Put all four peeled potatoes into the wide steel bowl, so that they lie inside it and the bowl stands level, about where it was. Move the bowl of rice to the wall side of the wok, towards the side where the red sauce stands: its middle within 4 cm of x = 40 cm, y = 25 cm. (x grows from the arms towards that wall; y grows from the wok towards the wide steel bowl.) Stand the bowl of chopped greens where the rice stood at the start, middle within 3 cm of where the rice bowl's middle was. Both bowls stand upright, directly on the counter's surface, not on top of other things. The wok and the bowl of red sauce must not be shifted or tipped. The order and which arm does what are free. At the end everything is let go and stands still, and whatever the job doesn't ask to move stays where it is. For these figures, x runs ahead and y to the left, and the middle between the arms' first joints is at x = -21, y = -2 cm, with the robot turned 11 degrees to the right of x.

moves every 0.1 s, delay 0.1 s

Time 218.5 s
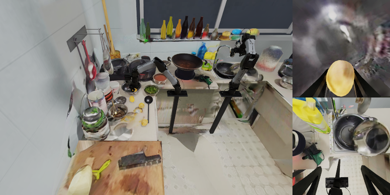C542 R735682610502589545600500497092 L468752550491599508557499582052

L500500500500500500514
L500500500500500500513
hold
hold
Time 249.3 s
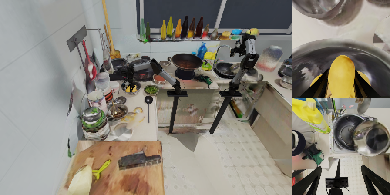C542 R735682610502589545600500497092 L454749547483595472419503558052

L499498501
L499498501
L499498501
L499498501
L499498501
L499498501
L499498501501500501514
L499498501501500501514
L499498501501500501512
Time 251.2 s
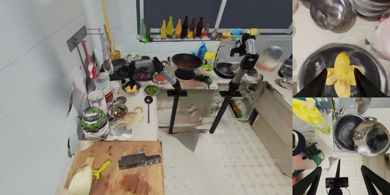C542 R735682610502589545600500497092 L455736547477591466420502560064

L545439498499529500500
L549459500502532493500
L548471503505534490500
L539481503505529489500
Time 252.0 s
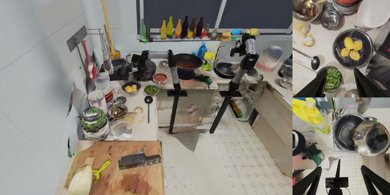C542 R735682610502589545600500497092 L476710547467593482454501589064

L507501502502504498500
L507501501501503498500
L507500501501502499500
L505498501
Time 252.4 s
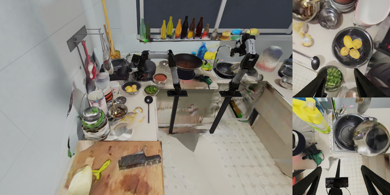C542 R735682610502589545600500497092 L477710548468593484457501590064

L503497500
L502498500
hold
hold
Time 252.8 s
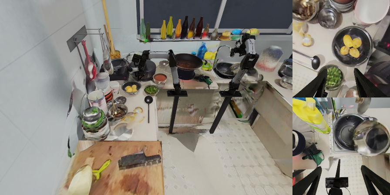C542 R735682610502589545600500497092 L478710548468593485458501591064

hold
hold
hold
hold
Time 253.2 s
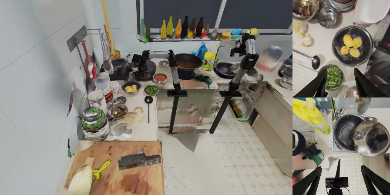C542 R735682610502589545600500497092 L478710548468593485458501591064

hold
hold
hold
hold
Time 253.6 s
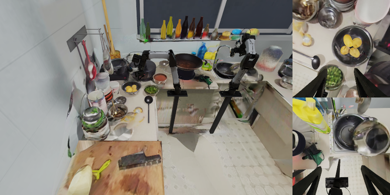C542 R735682610502589545600500497092 L478710548468593485458501591064

hold
hold
hold
hold
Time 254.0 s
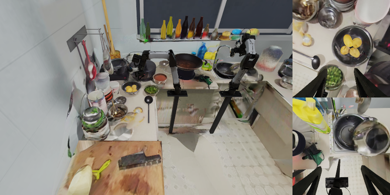C542 R735682610502589545600500497092 L478710548468593485458501591064

done
